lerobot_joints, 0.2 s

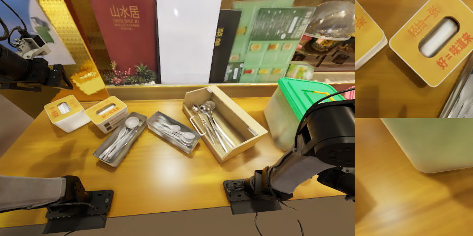R joints -119 78 48 -78 -46 -101, 40 -501 128, 75 -16 -64, -36 -91 -19, 92. L joints 13 77 98 -84 7 10, 279 357 303, 45 -1 -89, 2 -100 2, 92. Camera -76 -3 543, 65 -7 -76, -8 -100 3
{"right_j1.pos": -119.4, "right_j2.pos": 78.0, "right_j3.pos": 48.2, "right_j4.pos": -78.4, "right_j5.pos": -46.3, "right_j6.pos": -100.5, "right_grip.pos": 100, "left_j1.pos": 12.9, "left_j2.pos": 77.3, "left_j3.pos": 98.1, "left_j4.pos": -83.6, "left_j5.pos": 6.8, "left_j6.pos": 9.9, "left_grip.pos": 100}

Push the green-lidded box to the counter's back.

{"right_j1.pos": -119.2, "right_j2.pos": 97.6, "right_j3.pos": 50.1, "right_j4.pos": -65.7, "right_j5.pos": -59.1, "right_j6.pos": -111.8, "right_grip.pos": 100, "left_j1.pos": 12.9, "left_j2.pos": 77.3, "left_j3.pos": 98.1, "left_j4.pos": -83.6, "left_j5.pos": 6.8, "left_j6.pos": 9.9, "left_grip.pos": 100}
